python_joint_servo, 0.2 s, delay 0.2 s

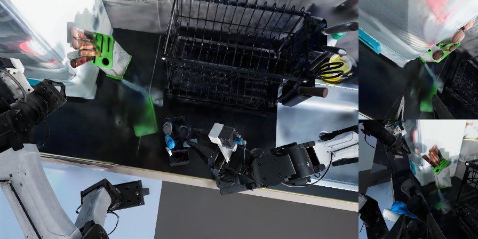R joints 94 14 35 -33 43 15, 102 -56 290, 62 77 -15, 76 -64 -12, 30. L joints 20 65 75 -60 20 -10, 290 273 283, 67 -12 -73, 24 -90 37, 40. Camera -2 4 837, 27 -6 -96, -18 -98 1
right.servo_j([1.647, 0.246, 0.610, -0.572, 0.742, 0.256])
right.gripper.move(0.030)
left.servo_j([0.345, 1.136, 1.303, -1.055, 0.348, -0.183])
left.gripper.move(0.040)

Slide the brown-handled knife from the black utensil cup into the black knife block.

right.servo_j([1.660, 0.490, 0.999, -0.997, 0.708, 0.442])
